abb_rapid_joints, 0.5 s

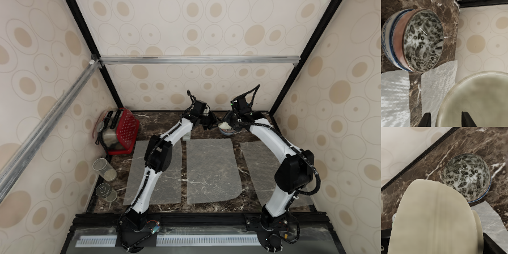R joints 20 102 95 -43 9 51, 460 -164 213, 64 7 -76, -42 -80 -43, 62. L joints -31 138 123 -23 38 -63, 486 -113 168, 22 -85 -48, 9 -47 88, 31. Camera -124 64 881, 63 -1 -77, -1 -100 0
T_ROB_R: MoveAbsJ [20.3,102.2,94.8,-42.5,9.4,51.0], vmax, fine, tool0;
T_ROB_R: g_MoveTo 62.0;
T_ROB_L: MoveAbsJ [-31.3,137.8,123.1,-22.7,37.7,-63.4], vmax, fine, tool0;
T_ROB_L: g_MoveTo 31.4;

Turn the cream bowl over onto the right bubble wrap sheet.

T_ROB_R: MoveAbsJ [20.3,101.8,95.0,-42.0,9.7,50.9], vmax, fine, tool0;
T_ROB_R: g_MoveTo 21.2;
T_ROB_L: MoveAbsJ [-28.4,136.2,124.3,-27.4,39.6,-61.3], vmax, fine, tool0;
T_ROB_L: g_MoveTo 31.6;
